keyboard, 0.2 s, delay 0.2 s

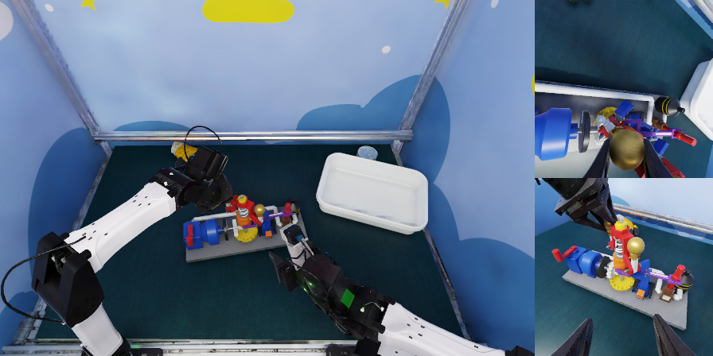R 37 684 337, -51 37 77, 83 1 55, 54. L -118 697 504, 28 83 49, 84 -45 29, 30. Camera 883, 0 77 64, 100 0 0

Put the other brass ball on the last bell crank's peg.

L> a1 f1 e8 x30
